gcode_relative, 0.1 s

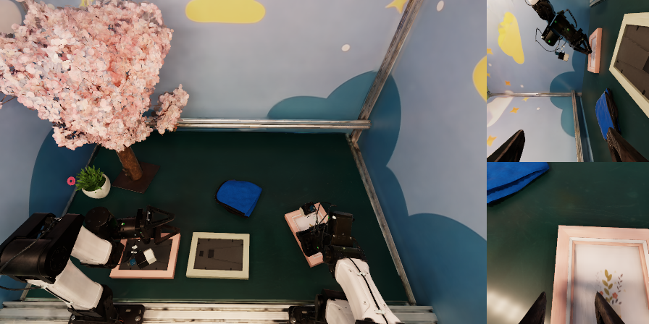R 244 -278 52, 62 27 -74, 39 -92 -1, 48. L 220 132 156, 12 -99 0, -1 0 -100, 83. Camera -130 -75 868, 64 0 -77, 1 -100 0

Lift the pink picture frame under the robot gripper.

T1 G91 G1 X0.0 Y0.0 Z0.0 A0.0 B0.2 C-0.1 S48.8
T2 G91 G1 X0.0 Y0.0 Z0.0 A0.0 B0.0 C0.0 S83.3
